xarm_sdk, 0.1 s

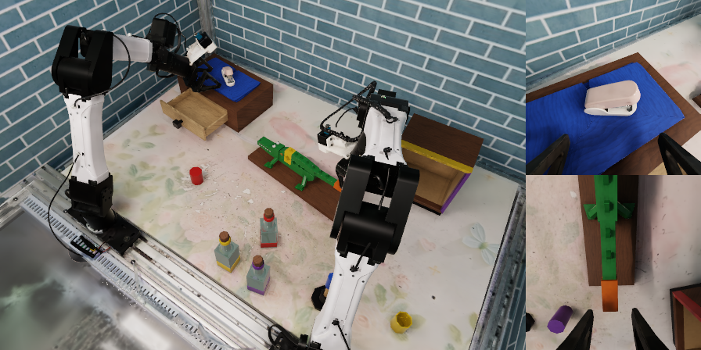R 390 -164 122, 2 17 -99, 99 -16 0, 39. L 516 358 126, 67 -49 -56, -57 -82 4, 90. Camera -164 -296 817, 51 35 -78, 57 -82 0
right.set_servo_cartesian([390.0, -163.5, 121.8, -179.9, -9.9, 81.0])
right.set_gripper_position(357)
left.set_servo_cartesian([515.6, 358.3, 125.9, 176.1, -56.2, -31.7])
left.set_gripper_position(818)

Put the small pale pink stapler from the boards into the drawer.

right.set_servo_cartesian([390.0, -163.5, 121.4, -180.0, -9.9, 81.0])
right.set_gripper_position(360)
left.set_servo_cartesian([526.3, 355.6, 134.5, 181.1, -59.9, -37.0])
left.set_gripper_position(825)
